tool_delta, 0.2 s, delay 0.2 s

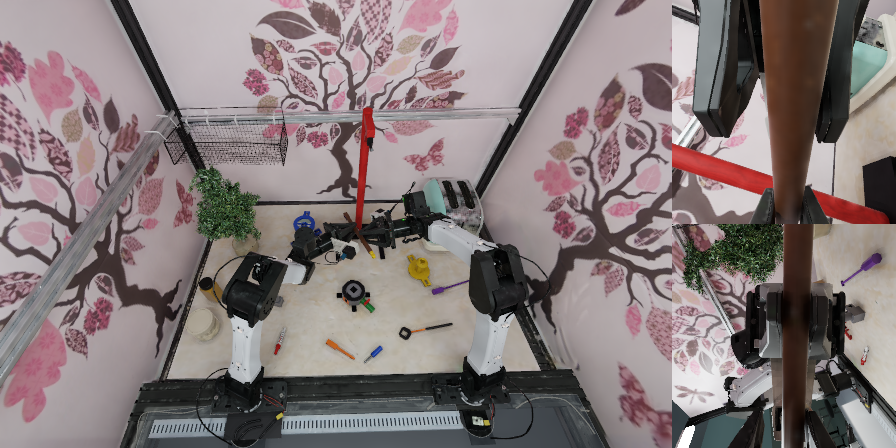R 81 665 513, -98 17 -13, 20 94 -27, 25. L 51 694 570, 85 -7 51, 23 94 -25, 14. Camera 894, -1 76 65, 100 1 0

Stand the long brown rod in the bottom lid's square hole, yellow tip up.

R501499487500500498501 L516494501501508502486
